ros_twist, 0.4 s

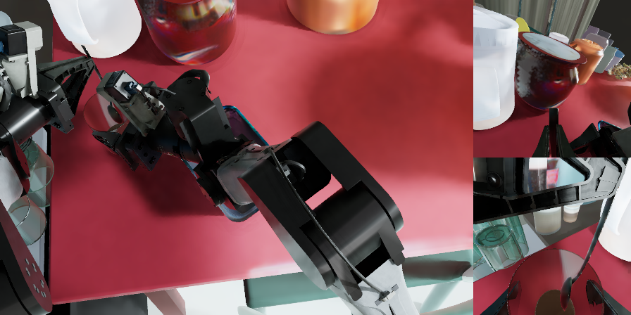R 469 191 73, 51 82 -26, 84 -54 -2, 66. L 508 207 156, 69 -70 -16, -66 -71 27, 8. Camera -4 -4 866, 43 2 -90, -11 -99 -8

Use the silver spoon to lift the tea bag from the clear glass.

right_twist: {linear: {x: -0.001, y: -0.001, z: 0.000}, angular: {x: 0.00, y: 0.00, z: 0.00}}
right_gripper: {position: 0.026}
left_twist: {linear: {x: 0.001, y: 0.000, z: 0.003}, angular: {x: 0.00, y: -0.02, z: 0.00}}
left_gripper: {position: 0.000}
